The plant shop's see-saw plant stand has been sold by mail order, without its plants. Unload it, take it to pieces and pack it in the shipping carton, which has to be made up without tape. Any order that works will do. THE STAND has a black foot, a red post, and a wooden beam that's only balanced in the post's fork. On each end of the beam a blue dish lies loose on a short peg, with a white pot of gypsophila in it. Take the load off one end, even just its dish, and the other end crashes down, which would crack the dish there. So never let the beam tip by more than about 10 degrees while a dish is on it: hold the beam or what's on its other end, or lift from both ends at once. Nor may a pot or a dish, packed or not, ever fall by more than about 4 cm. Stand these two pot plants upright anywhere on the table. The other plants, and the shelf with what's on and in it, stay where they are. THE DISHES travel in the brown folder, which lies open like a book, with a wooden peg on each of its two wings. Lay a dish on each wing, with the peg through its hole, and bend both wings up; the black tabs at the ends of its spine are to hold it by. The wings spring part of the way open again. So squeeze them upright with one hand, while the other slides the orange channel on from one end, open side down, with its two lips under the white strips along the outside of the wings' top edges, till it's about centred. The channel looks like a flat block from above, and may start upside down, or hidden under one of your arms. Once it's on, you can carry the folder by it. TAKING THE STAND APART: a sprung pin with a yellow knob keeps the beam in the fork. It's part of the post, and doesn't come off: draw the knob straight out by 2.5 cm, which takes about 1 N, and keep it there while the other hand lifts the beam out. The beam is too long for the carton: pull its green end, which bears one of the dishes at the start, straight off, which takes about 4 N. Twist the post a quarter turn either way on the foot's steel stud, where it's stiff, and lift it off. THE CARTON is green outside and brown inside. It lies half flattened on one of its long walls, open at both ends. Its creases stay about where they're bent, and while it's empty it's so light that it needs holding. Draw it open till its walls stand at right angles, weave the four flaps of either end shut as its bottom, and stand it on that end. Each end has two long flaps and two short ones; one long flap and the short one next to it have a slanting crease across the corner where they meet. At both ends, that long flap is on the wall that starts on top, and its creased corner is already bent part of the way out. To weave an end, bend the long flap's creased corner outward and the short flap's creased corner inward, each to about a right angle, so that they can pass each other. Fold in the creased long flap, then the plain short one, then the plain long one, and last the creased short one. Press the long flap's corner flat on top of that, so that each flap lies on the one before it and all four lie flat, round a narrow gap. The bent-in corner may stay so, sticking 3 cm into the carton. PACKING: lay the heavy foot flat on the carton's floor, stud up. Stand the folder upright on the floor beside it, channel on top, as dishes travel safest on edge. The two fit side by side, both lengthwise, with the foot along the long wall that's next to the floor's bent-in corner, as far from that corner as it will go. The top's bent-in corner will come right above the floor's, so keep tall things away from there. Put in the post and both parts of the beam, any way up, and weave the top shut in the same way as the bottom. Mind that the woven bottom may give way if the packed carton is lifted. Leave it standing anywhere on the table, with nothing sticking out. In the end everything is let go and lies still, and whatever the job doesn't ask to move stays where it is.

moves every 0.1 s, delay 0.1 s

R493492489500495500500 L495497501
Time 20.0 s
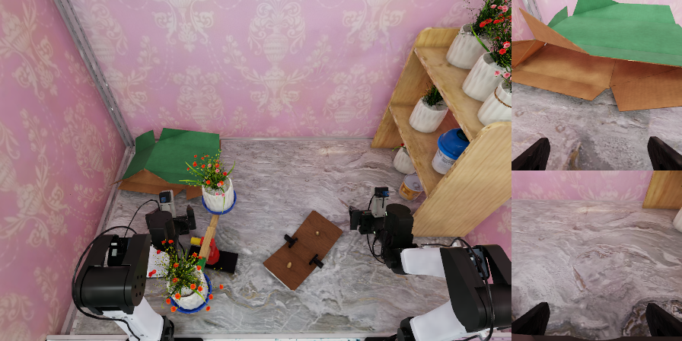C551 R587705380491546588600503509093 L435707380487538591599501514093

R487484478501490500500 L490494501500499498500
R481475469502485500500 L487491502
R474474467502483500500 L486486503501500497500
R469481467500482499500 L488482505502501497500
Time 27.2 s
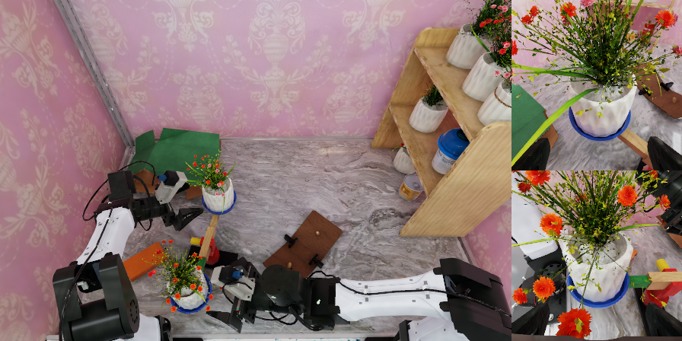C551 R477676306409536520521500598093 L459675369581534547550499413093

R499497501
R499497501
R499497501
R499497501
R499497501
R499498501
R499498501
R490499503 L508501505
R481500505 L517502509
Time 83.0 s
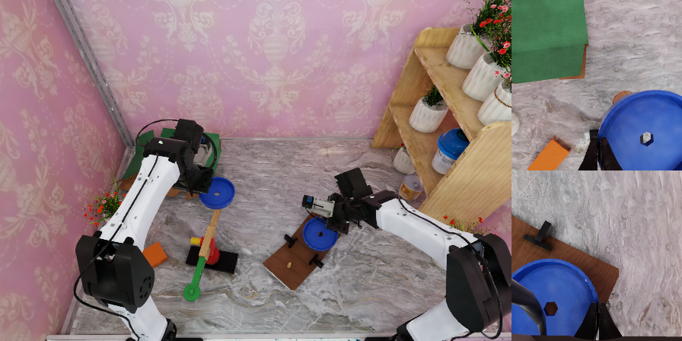C551 R550700368467587537527472592004 L462673376507594533597501476004

R494500512502498502497
R496502510502498503497
R497503510502498503497
R497504508501498502497
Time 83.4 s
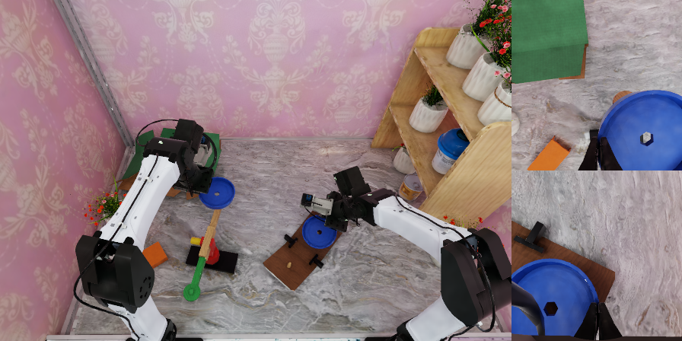C551 R550701370466587537527471592004 L462673376507594533597501476004

R496504505
R495503503
R495501502
R495500502
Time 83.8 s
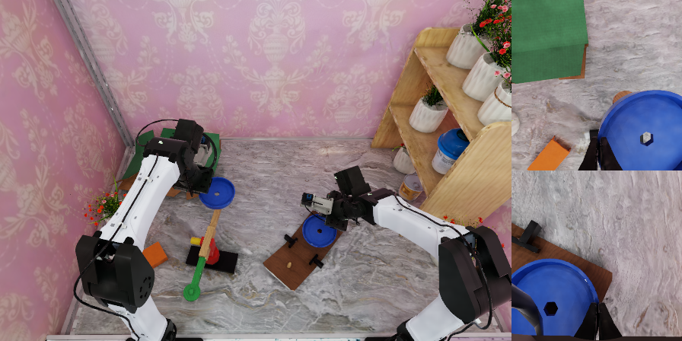C551 R550702371466586537527471592004 L462673376507594533597501476004

R495501503
R495500503
R495500503
R495500503
R495501502
R495500503
R496500502
R496499502
R496499502
R496499502
R496499503
R496499503
R497499502
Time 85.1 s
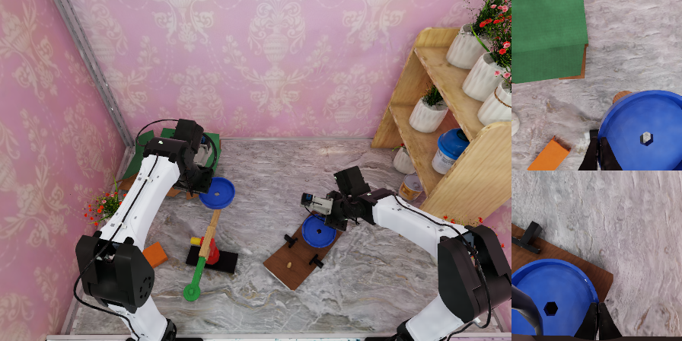C551 R550703371466586537526471592004 L462673376507594533597501476004

R497498502
R497498503
R497498502
R497498502
R497498502
R497498502
R497498502
R497498502
R498498502
R498498502
R498498502
R498498502
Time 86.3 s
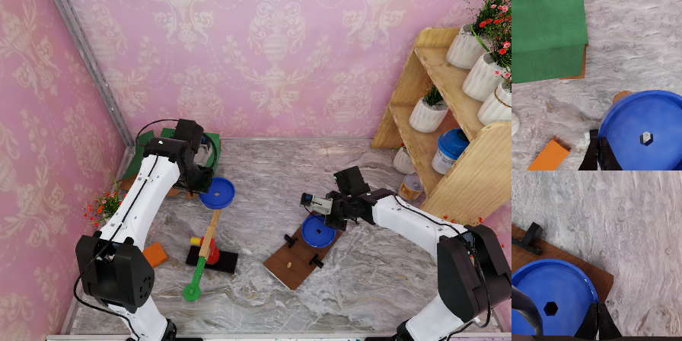C551 R550703371465586537526471592004 L462673376507594533597501476004

R498498502
R498499502
R499499502
R499499502
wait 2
R500502502
R501506503
R502509503
R503511503
R504512502
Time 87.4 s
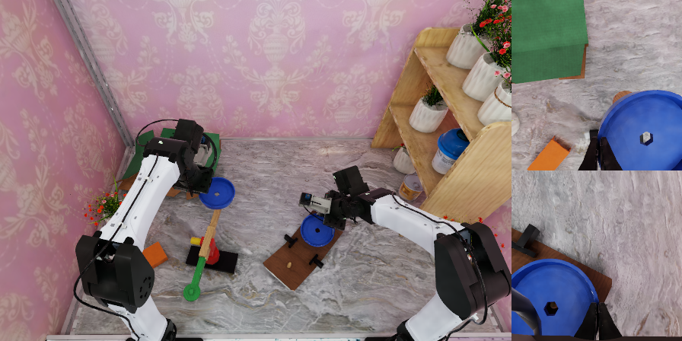C551 R549704373464586537526470592004 L462673376507594533597501476004

R505514500
R505513498
R506515496
R506516496
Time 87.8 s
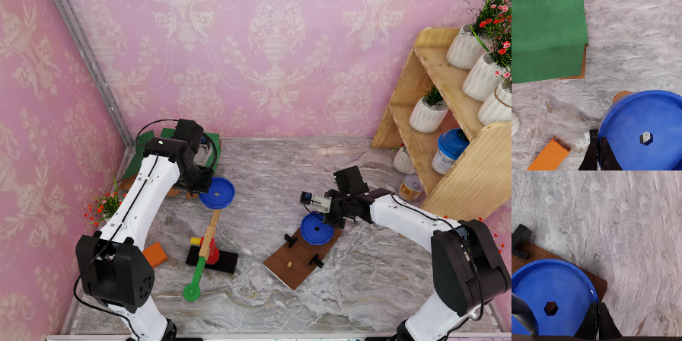C551 R549705374463585538526470592004 L462673376507594533597501476004

R506517496
R506515495
R505512494
R505511494
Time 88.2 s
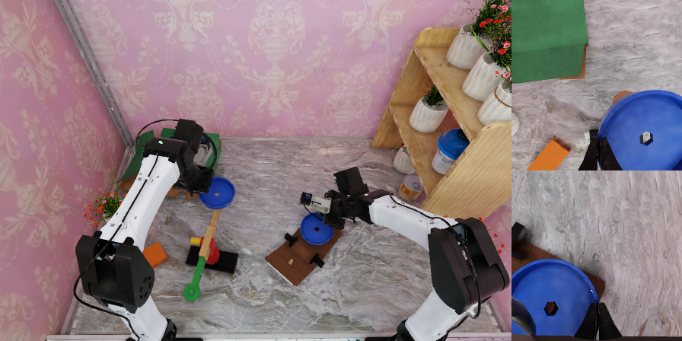C551 R550706375463585539526469592004 L462673376507594533597501476004

R505511494
R505511494
R505511494
R505510494
R505509494
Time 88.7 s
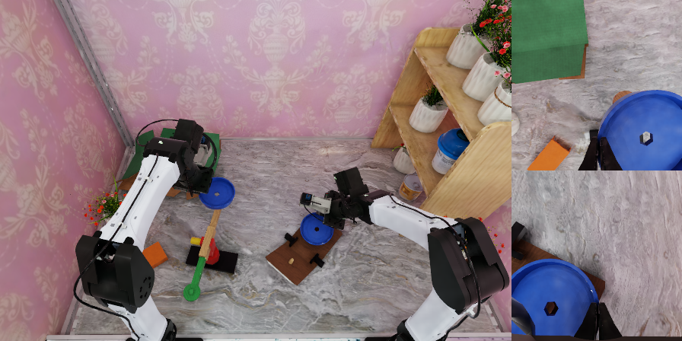C551 R550707375463585539526469592004 L462673376507594533597501476004

R504507495
R504505496
R503505496
R503504496
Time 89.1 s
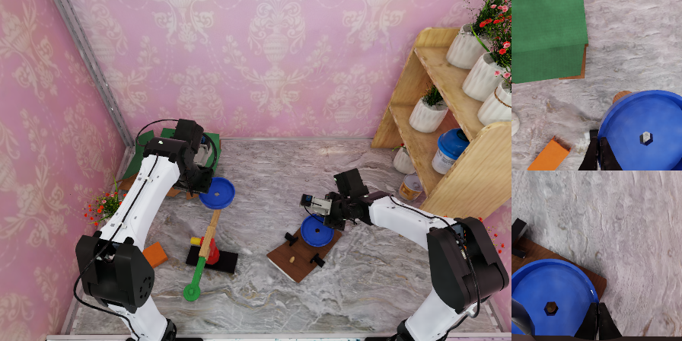C551 R550708374463585538526470592004 L462673376507594533597501476004

R503504496
R503504497
R503504497
R503503497
R503503497
R503503497
R503503497
R503503497
R502502498
hold
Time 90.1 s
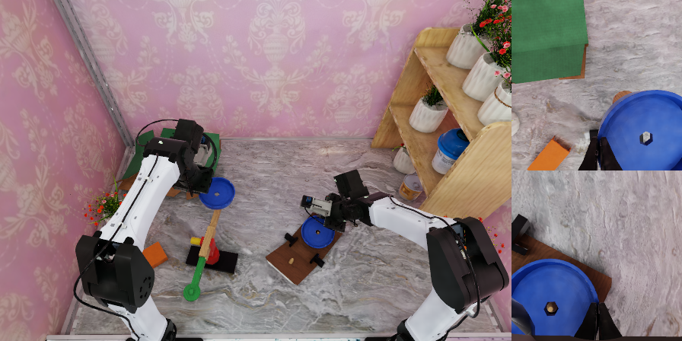C551 R550709373463585537525471592004 L462673376507594533597501476004

hold
R502500500
R502500500
R502500500500501499514
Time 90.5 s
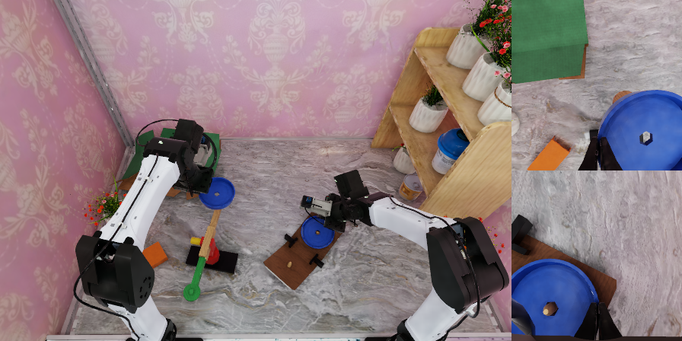C551 R550709373463585537525471592004 L462673376507594533597501476004

R502500500500501499508
R502500500500501499505
R502500500
R502500500
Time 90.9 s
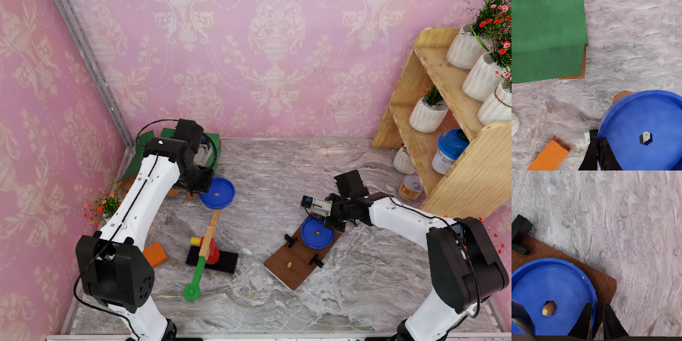C551 R550709373463585537525471592011 L462673376507594533597501476004

R502500500
hold
R501500500500501500510
R501500499500500500510
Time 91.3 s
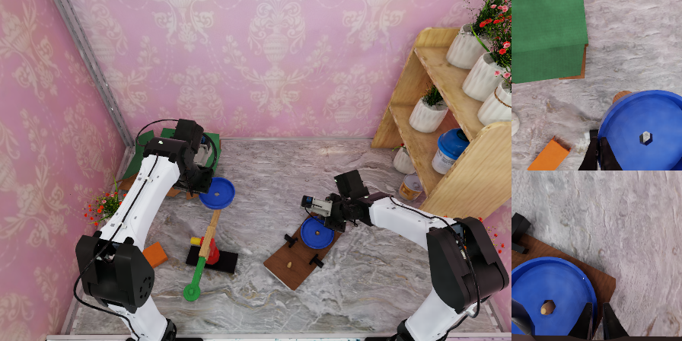C551 R551709373464586537526471592015 L462673376507594533597501476004

R500500499500500500506
hold
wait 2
R504487495
R508474491
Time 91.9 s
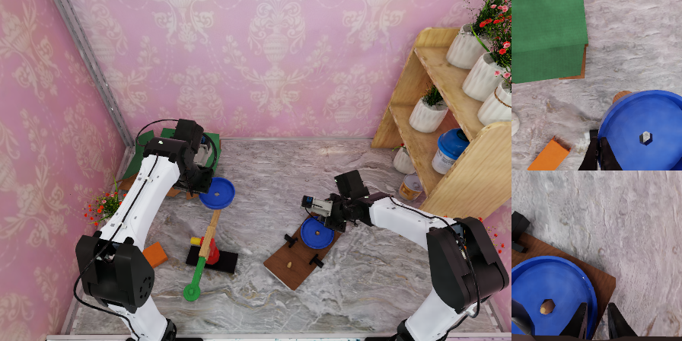C551 R551709373464586537526471592021 L462673376507594533597501476004

R511462487
R511452487
R506455491499500504500 L512501492498502501496
R502461494497501506500 L525503483496504502496
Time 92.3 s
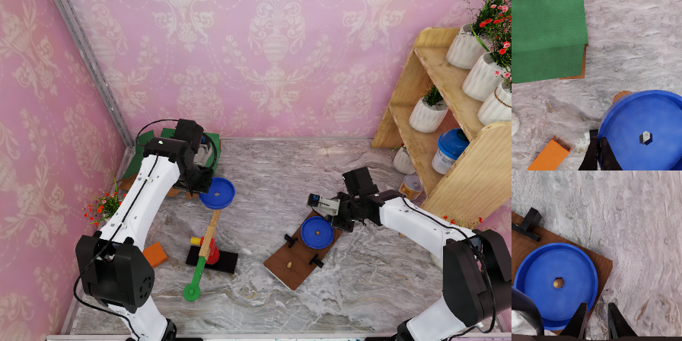C551 R555701370465586537527471592021 L462674375507594533597501476004

R498473495495501506500 L527503481496504502496
R493481497492501508500 L528504478495503503496
R488483501490503511500 L526504477494502504496
R485485506489504514500 L528504475494502505496
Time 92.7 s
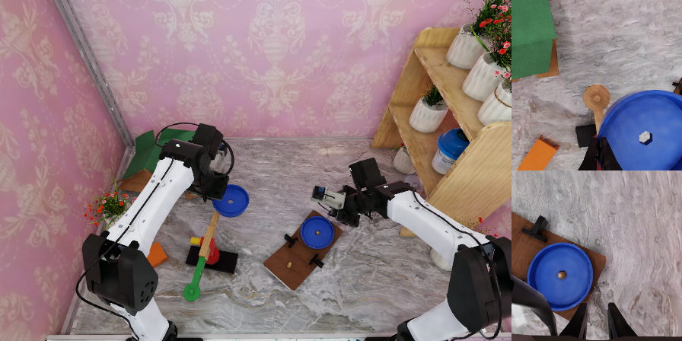C551 R556694370463586535530476592021 L473674370509595528595500468004

R487492504490503512500 L519503481496501504496
R487495502489504512500 L519503483496500504496
R485493502488504513500 L522504483495500505496
R483490507487505515500 L527505480495502506496
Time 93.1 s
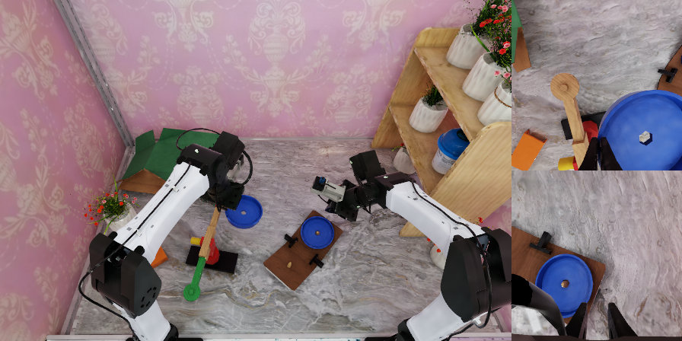C551 R553692372456585528536488592021 L483675362507597523593501464004

R486490506490504512500 L523504485496502505496
R486491504489504512506 L521506486495501505496
R485491503488504513506 L523506485495500506496
R483490507487505515500 L529506482494501506496
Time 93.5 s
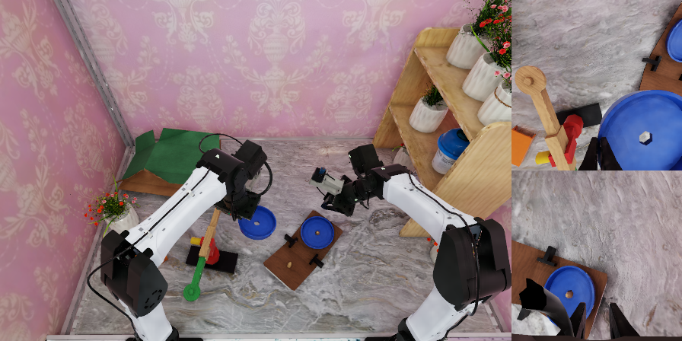C551 R551691374451584523541499591025 L492676356506598519591502458004

R486491505490504512500 L522506485495502505496
R486491504489504513505 L520509485495501506496
R485489504488504514505 L521512484495501506496
R483489507487505515500 L526514482494502506496
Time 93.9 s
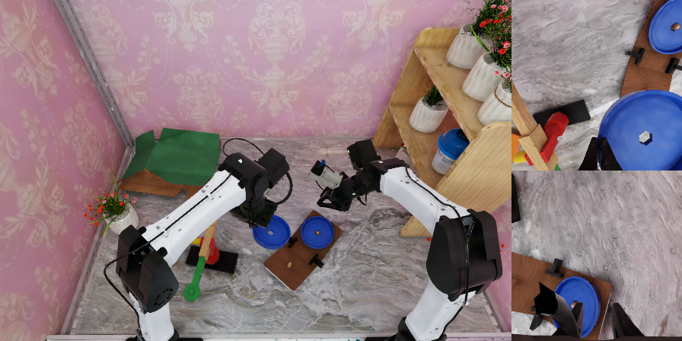C551 R548690377443580517545513588031 L502678349504599514589503454004

R483489508486506516500 L530521479494504506496
R482489506485506516500 L528526481494503506496
R482488507485505517500 L526528482494503506497
R483488507485505517508 L526531484494503506496
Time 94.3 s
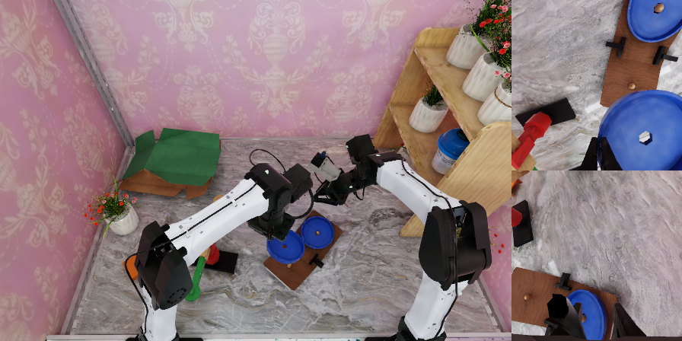C551 R545689379436576513548526584031 L511683343500600509586504448004

R483488507485505517508 L527534484494503505496
R483488506485505516505 L528534485494503504496
R486488504489504513500 L520525491496501503496
R484487506487505515500 L512515496
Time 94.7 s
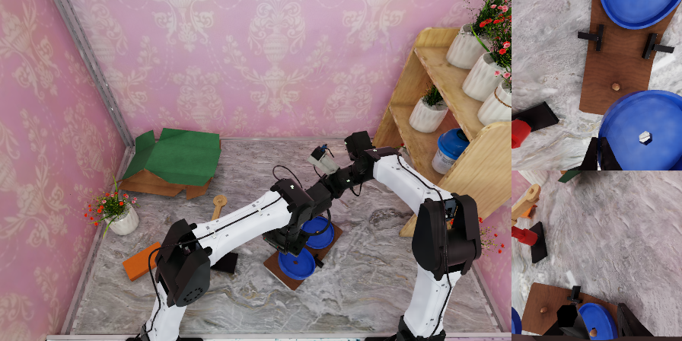C551 R541688382428569508549542576039 L519693337496600504582506444004

R482486510484506518500 L505505501
R480485515482507521508 L502501503
R479485516481508522508 L501502502
R478483515481508523508 L500503502
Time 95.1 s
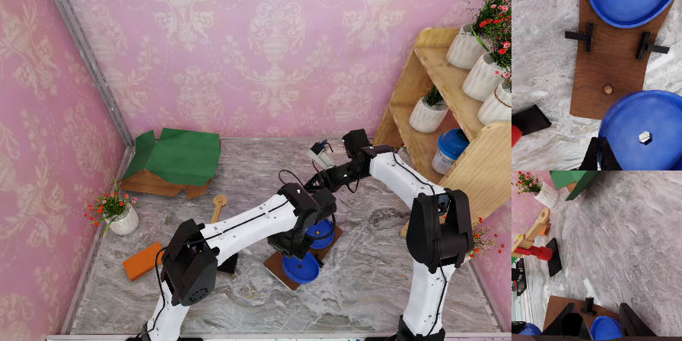C551 R537687385419559504547561563046 L521694336496600503582505444004

R477480516481508524505 L500503502
R477478518482508524507 L500503502
R477478519482508524505 L500503502
R477480518481507524506 L500503502
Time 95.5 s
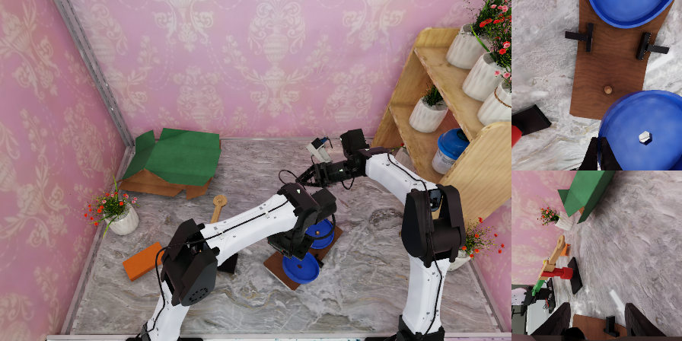C551 R533684390411545504542577548054 L521694336496600503582505444004

R477484516480507524500 L500504502
R478486516480506523505 L498504500
R477485516481506523500 L497503499
R481484512488503517500 L497501499
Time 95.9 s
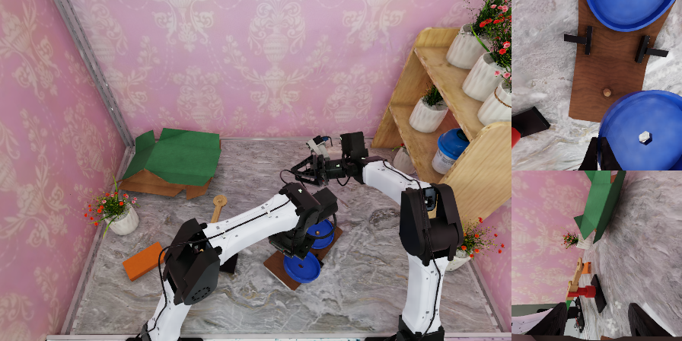C551 R528682396404526509528593523061 L522695336496600503583505444004

R482483510490502516500 L497501500
R484482510491502515500 L497501500
R485486509491502515500 L497501499
R487491505494500511500 L497501499
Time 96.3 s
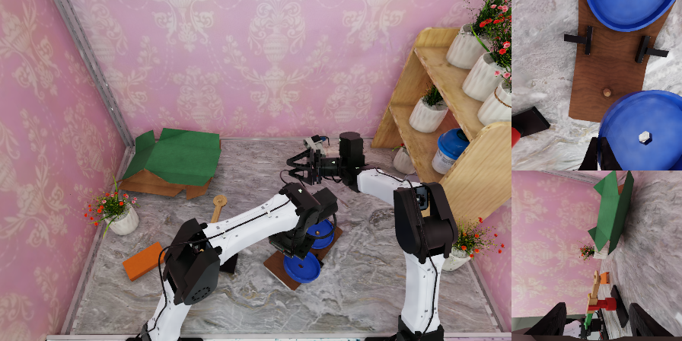C551 R525679399402516512517598512061 L522695336496600503583505444004

R488491504495500510500 L497501499
R489490503496501509500 L497501500
R488491504496501509500 L497501500
R488495505495502509500 L497501500
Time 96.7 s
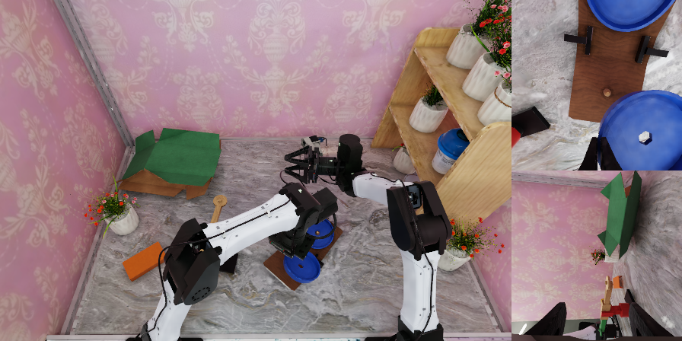C551 R522677401401508513508600504061 L522695336496600503583505444004

R489496506495502509500 L497501499
R492496504497502506500 L497501499
R494496503499501504500 L497501499
R495496501 L497501500
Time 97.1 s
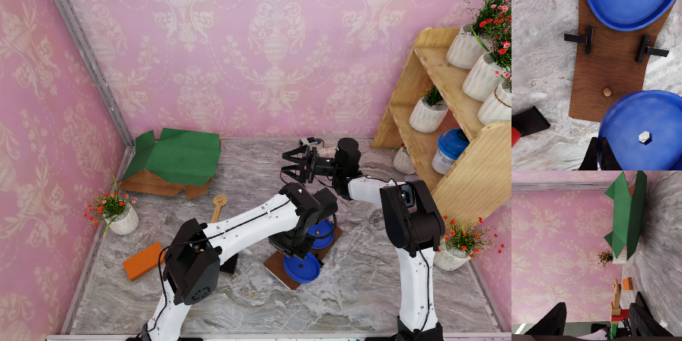C551 R520677402401502514502600497061 L522695336496600502583505444004

R495498501 L498501499
R495499501 L498501499
R495500501 L498501499
R495500501 L498501500
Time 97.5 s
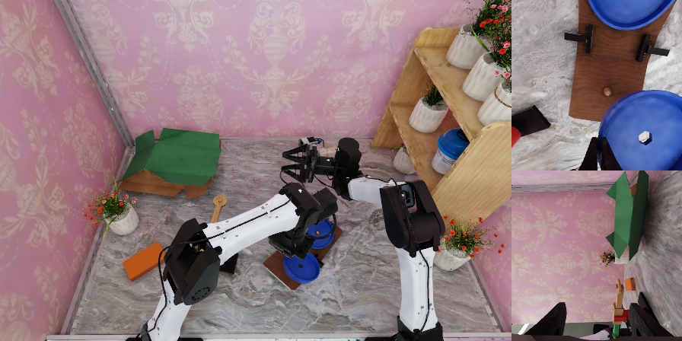C551 R520676402401502514501600497061 L522695336495600502583505444004

R495500501
R495500501
R495500501
R496500501
R497500501
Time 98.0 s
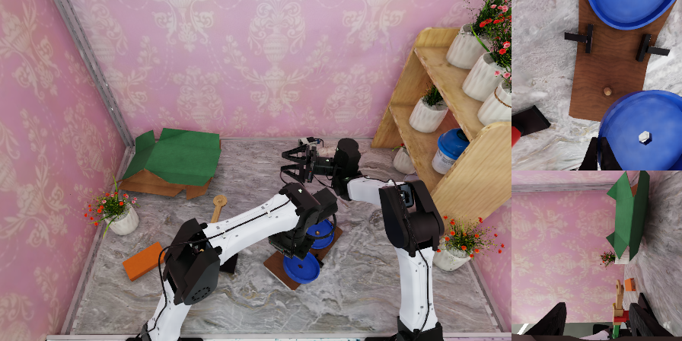C551 R519677402401501514501600497061 L521695336495600502583505444004

R499498501
R500497501
R500497501
R500497501
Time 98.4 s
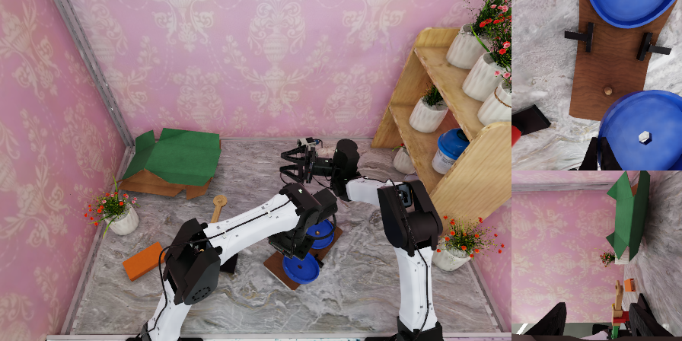C551 R519677402401501514500600498061 L521695336495600502583505444004

R500498501
R500498501
R500497501
R500498501
R500498501
R500498501
R500498501
R500498501
R500498501
R500498501 L498506509
R500498501 L496512518
R500498501 L494516524
L495516526
L497513522501502498497
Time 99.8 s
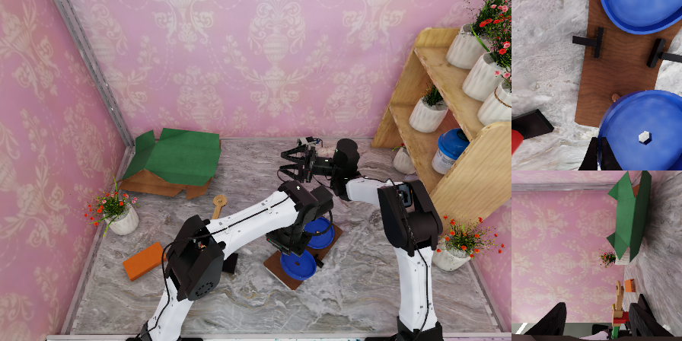C551 R519676402401500515500600499061 L519699341493600501584506446004

L499511515501504498497
L500511511501504498497
L499511508501503499497
L498512506
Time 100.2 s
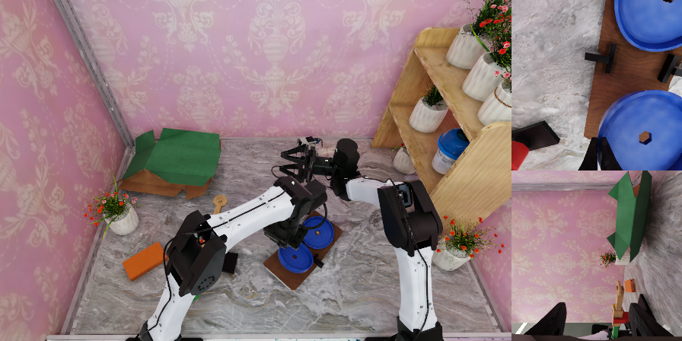C551 R519676402401500515500600499061 L519701345495600502584505445004

L498512503
L497513501
L497513500
L498510501
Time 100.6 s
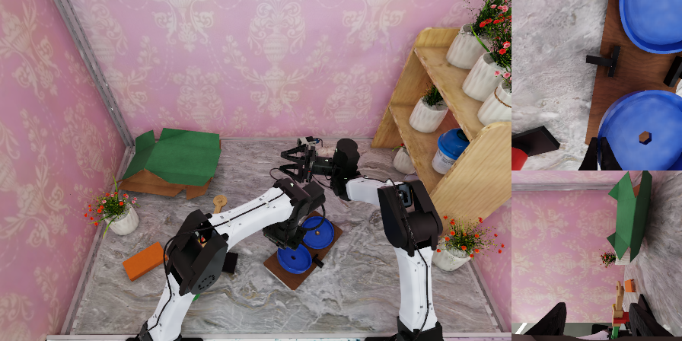C551 R519676402401500515500600499061 L518705345494600501583506445004

L499505502
L500502503
L499502502
L498502502
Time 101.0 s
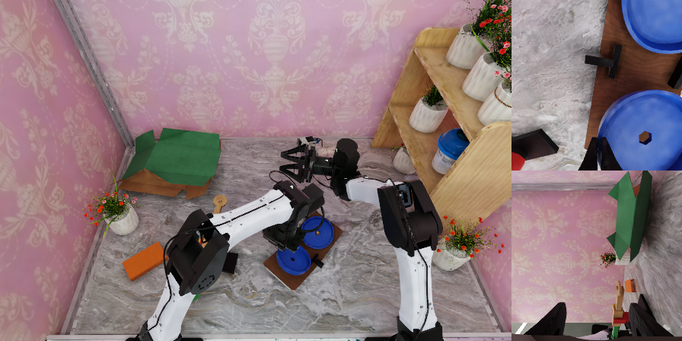C551 R519676402401500515500600499061 L518706345494600501583505445004

L498502501
L498501501
L498501501
L498501501
L498501501
L498501501
L498501501
L498501501
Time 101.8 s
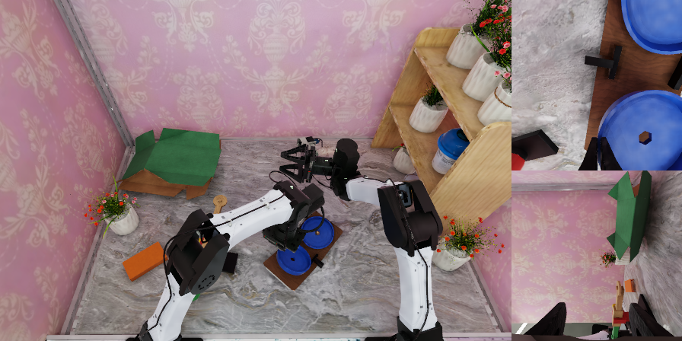C551 R519676402401500515500600498061 L518706345495600501583505445004

L498500501
L499498502
L500497502
L501497501
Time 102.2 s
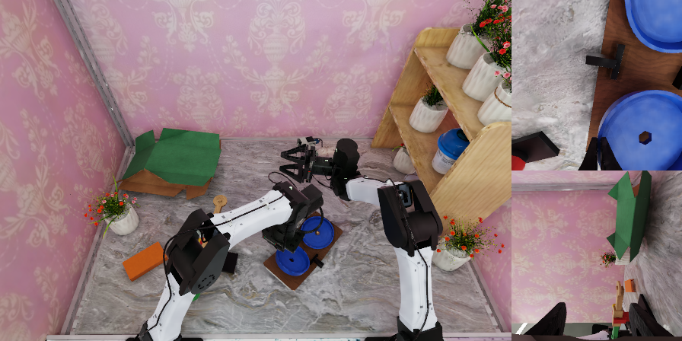C551 R519676402401500515500600498061 L517707346494600501583506444004

L501497500
L501497500
L500497500
L500496500
L500497500
L500496499
L500497500
L500497499
L500497499
L500496500
L501496500
L501496500
L501496500
L501496500
L501496500
L501496500
L501496500
L501496500
L501496500
L500496500
L500496500
L501496500
L501496500
L501496500
L500496500
L500496500
L500497500
L500497500
L500498500
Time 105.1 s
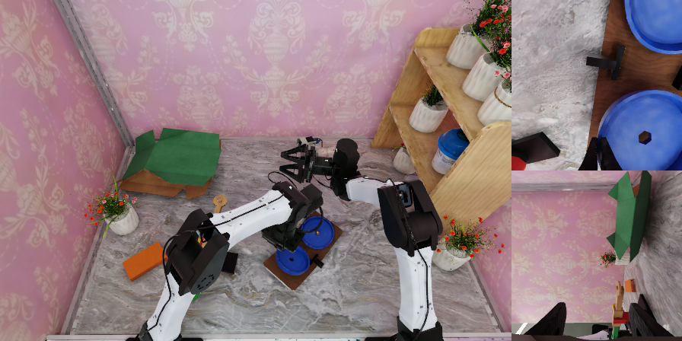C551 R519676402401500515500600498061 L518707346495600502582505444004

L500498500
L500498500
L500498500
L500498500
L500498500
L500498500
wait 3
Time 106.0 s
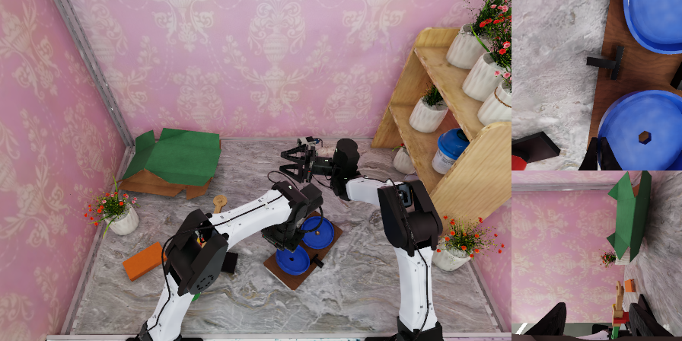C551 R519676402401500515500600498061 L518706346495600502582505444004

L499503499
L499507498
L498510497
L497513496
L497514497
L499513498
L500511499
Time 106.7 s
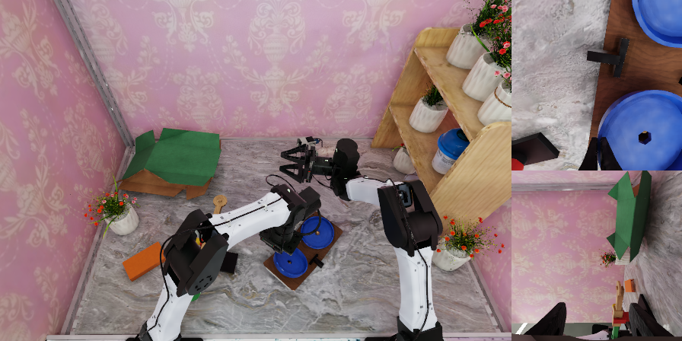C551 R519676402401500515500600498061 L516709345494600502582506444004

L499511499
L498512498
L498511498
L498510498
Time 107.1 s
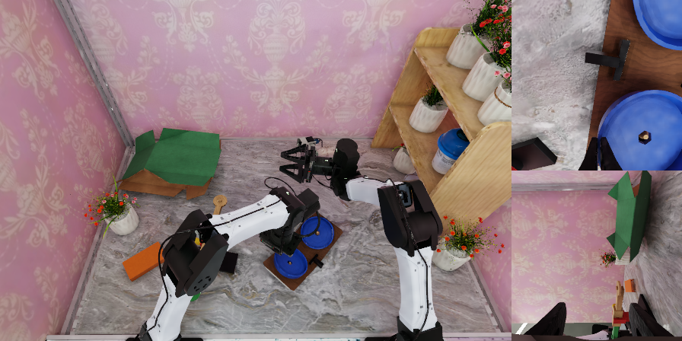C551 R519676402401500515500600498061 L516710345496600502583505444004

L498508499
L498507499
L498506499
L499506499
L499506498
L499506498
L498506499
L498506499
L498506499
L499506498
L499506499
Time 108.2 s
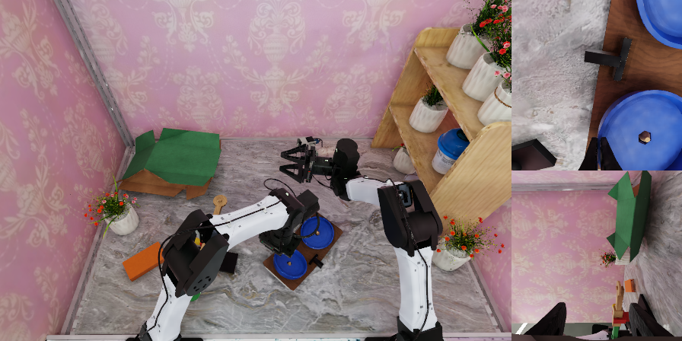C551 R519676402401500515500600498061 L516711345495600502583505444004

L499505499
L499504499
L499504499
L499504499
L499504499
L499504499
L499504500
L499504500
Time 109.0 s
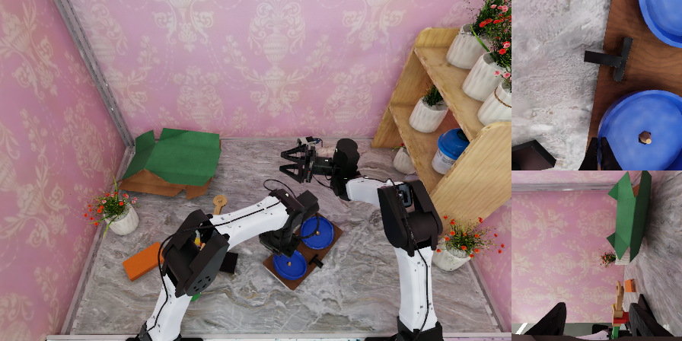C551 R519676402401500515500600498061 L516712344495600502583505444004

L499503499
L499503499
L499503499
L499503499
L499503499
L495504497498500502497
L491505495498500503497
L485506491497501504497
L480506487496502505497
